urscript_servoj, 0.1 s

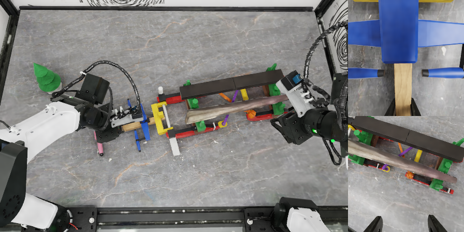R joints -7 59 61 -66 -19 -33, 235 -274 215, 45 28 -85, 52 -86 -1, 54. L joints -19 95 48 -31 19 55, 269 152 27, 9 -37 -92, -97 -24 0, 15. Camera -7 5 853, 36 -2 -93, -1 -100 2
servoj([-0.1161, 1.0213, 1.0565, -1.1505, -0.3326, -0.5731]) # right
rq_move(105) # right
servoj([-0.3395, 1.6578, 0.8403, -0.5390, 0.3261, 0.9595]) # left
rq_move(215) # left

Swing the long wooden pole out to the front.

rq_move(103) # right
servoj([-0.3101, 1.6625, 0.8838, -0.6288, 0.3098, 1.0390]) # left
rq_move(255) # left
